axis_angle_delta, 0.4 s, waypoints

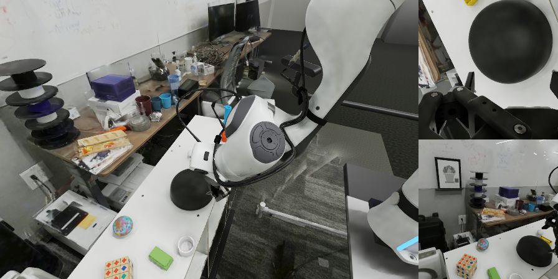R 552 123 137, 51 -24 -83, -74 36 -56, 88. Camera 356 477 633, 33 -70 -63, -90 -43 0

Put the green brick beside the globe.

position: 3.2 4.8 -2.2; rotation: 0.39 0.13 -0.91 27.0
